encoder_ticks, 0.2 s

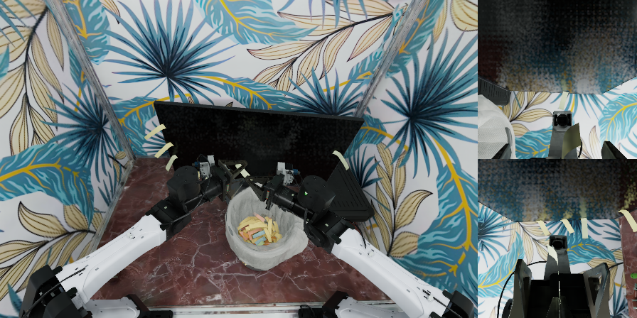R joints 35 66 56 10 -20 89, 297 -34 375, 58 81 -2, -2 -1 -100, 1. L joints -38 77 63 13 16 -88, 327 -9 372, 58 -82 -3, -1 -4 100, 73. Camera -74 21 847, 69 -4 -72, -2 -100 3
2442,2799,2683,2158,1823,3062,1,1616,2923,2765,2196,2235,1044,73

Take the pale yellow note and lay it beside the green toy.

2442,2799,2683,2154,1817,3058,0,1616,2923,2765,2197,2235,1044,74
